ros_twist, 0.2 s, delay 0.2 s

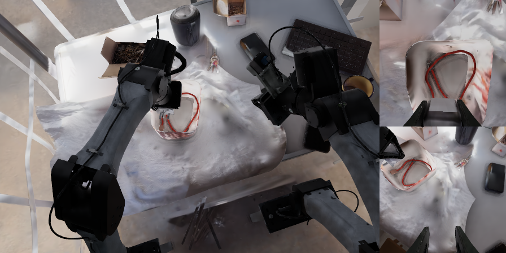R 262 -208 211, 56 30 -78, 45 -89 -2, 34. L 377 6 117, 25 -12 -96, -37 -93 2, 39. Camera 22 0 859, 33 -4 -94, -30 -95 -7

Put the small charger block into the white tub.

right_twist: {linear: {x: 0.000, y: 0.000, z: 0.000}, angular: {x: 0.00, y: 0.00, z: 0.00}}
right_gripper: {position: 0.034}
left_twist: {linear: {x: 0.012, y: -0.029, z: -0.021}, angular: {x: 0.01, y: 0.03, z: 0.02}}
left_gripper: {position: 0.000}
